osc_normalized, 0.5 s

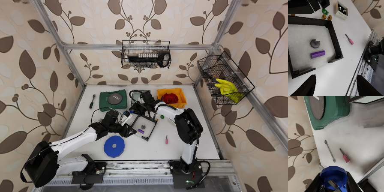R 351 46 131, 15 77 -62, -17 -59 -79, 41. L 202 39 135, 15 -79 -60, -65 -54 54, 68. Camera -121 -35 885, 63 -1 -78, -1 -100 0

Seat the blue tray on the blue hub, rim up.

[-0.141, -0.130, -0.055, -0.487, -0.065, 0.226, 0.36, -0.279, 0.183, -0.123, 0.529, 0.125, -0.052, -0.46]
